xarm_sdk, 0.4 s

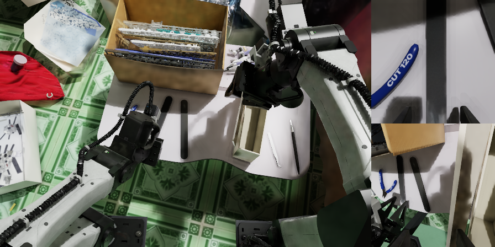R 313 -101 173, 7 41 -91, -18 -89 -42, 46. L 238 120 22, 44 -14 -89, -29 -96 0, 49. Camera 56 -2 729, 32 3 -95, 3 -100 -2
right.set_servo_cartesian([312.8, -100.5, 172.8, -155.2, 0.8, -11.1])
right.set_gripper_position(419)
left.set_servo_cartesian([238.2, 120.1, 21.8, 179.7, -27.6, -16.7])
left.set_gripper_position(440)

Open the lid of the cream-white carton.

right.set_servo_cartesian([306.3, -102.7, 180.5, -156.7, 1.9, -10.8])
right.set_gripper_position(413)
left.set_servo_cartesian([238.5, 120.2, 12.0, 179.7, -27.5, -16.7])
left.set_gripper_position(442)
